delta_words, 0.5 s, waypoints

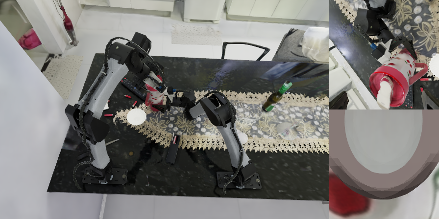R -37 814 576, -99 -5 12, 12 -4 99, 92. L -32 605 516, 44 86 24, -64 49 -59, 93. Camera 892, 1 85 53, 100 -2 0

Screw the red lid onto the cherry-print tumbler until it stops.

R right 13 down 4 near 2 tipnear 1 tipright 1 open 2 L right 0 tipaway 0
